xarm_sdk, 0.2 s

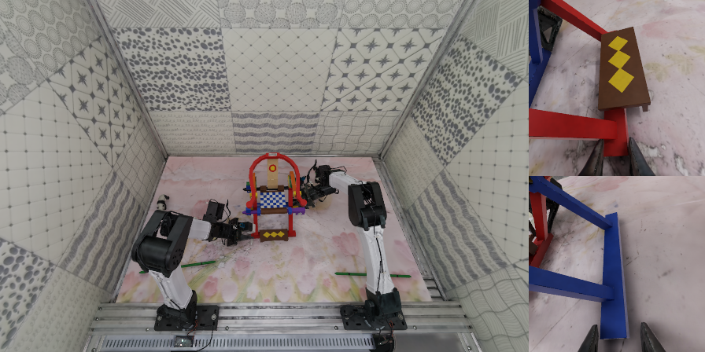R 440 -77 16, -15 87 -47, 97 3 -24, 38. L 284 108 23, 12 -83 -55, -98 0 -22, 23. Camera -118 57 881, 64 -1 -77, 0 -100 0
right.set_servo_cartesian([440.3, -76.8, 15.8, -152.7, -58.4, 68.3])
right.set_gripper_position(350)
left.set_servo_cartesian([283.6, 107.8, 22.5, -158.4, -54.0, -107.9])
left.set_gripper_position(212)

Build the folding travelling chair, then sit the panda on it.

right.set_servo_cartesian([437.8, -72.1, 18.9, -153.6, -58.1, 69.1])
right.set_gripper_position(358)
left.set_servo_cartesian([283.3, 107.5, 22.6, -158.4, -54.0, -107.9])
left.set_gripper_position(195)
